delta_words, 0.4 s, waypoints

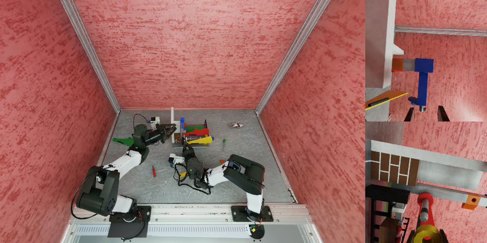R 28 742 450, -20 4 98, -20 -98 0, 26. L -38 626 484, 85 2 53, 2 -100 0, 24. Camera 892, 1 77 64, 100 -1 0

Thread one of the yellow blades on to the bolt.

R left 3 down 6 away 5 cw 1 tipright 2 close 26 L right 0 open 1
